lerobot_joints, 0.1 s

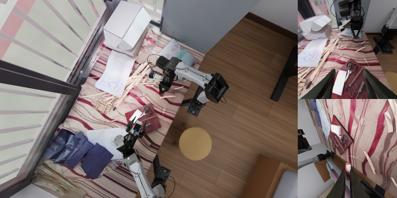R joints -10 94 65 -71 -45 -11, 262 -233 128, 0 72 -69, -5 -69 -72, 11. L joints -31 97 62 -5 51 33, 299 -19 176, 2 -91 -40, -100 -2 -1, 65. Camera 284 -99 1127, 3 -6 -100, -89 -45 0
{"right_j1.pos": -9.7, "right_j2.pos": 93.5, "right_j3.pos": 64.6, "right_j4.pos": -71.4, "right_j5.pos": -45.1, "right_j6.pos": -10.9, "right_grip.pos": 12, "left_j1.pos": -30.7, "left_j2.pos": 96.8, "left_j3.pos": 62.0, "left_j4.pos": -4.9, "left_j5.pos": 50.8, "left_j6.pos": 33.0, "left_grip.pos": 71}

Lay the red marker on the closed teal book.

{"right_j1.pos": -19.5, "right_j2.pos": 92.7, "right_j3.pos": 65.8, "right_j4.pos": -73.4, "right_j5.pos": -26.3, "right_j6.pos": -24.3, "right_grip.pos": 0, "left_j1.pos": -30.8, "left_j2.pos": 95.7, "left_j3.pos": 62.0, "left_j4.pos": -5.7, "left_j5.pos": 52.5, "left_j6.pos": 33.3, "left_grip.pos": 71}
